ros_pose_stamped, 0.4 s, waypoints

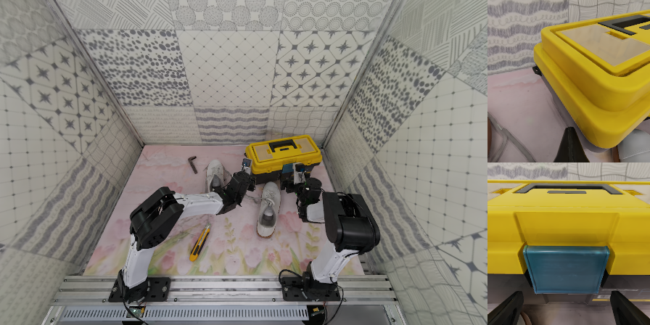R 445 -292 109, 94 22 -25, 22 -97 0, 91. L 440 -91 129, 89 -30 -34, -32 -95 0, 0. Camera -43 -61 800, 63 -1 -78, 0 -100 1
right_pose: {position: {x: 0.4446, y: -0.2925, z: 0.1090}, orientation: {x: -0.786, y: -0.089, z: -0.608, w: 0.070}}
right_gripper: {position: 0.0908}
left_pose: {position: {x: 0.4399, y: -0.0909, z: 0.1293}, orientation: {x: 0.808, y: -0.133, z: 0.566, w: 0.095}}
left_gripper: {position: 0.0000}

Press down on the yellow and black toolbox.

right_pose: {position: {x: 0.4526, y: -0.2913, z: 0.1127}, orientation: {x: -0.785, y: -0.080, z: -0.610, w: 0.068}}
left_pose: {position: {x: 0.4455, y: -0.0964, z: 0.1240}, orientation: {x: 0.812, y: -0.137, z: 0.560, w: 0.090}}
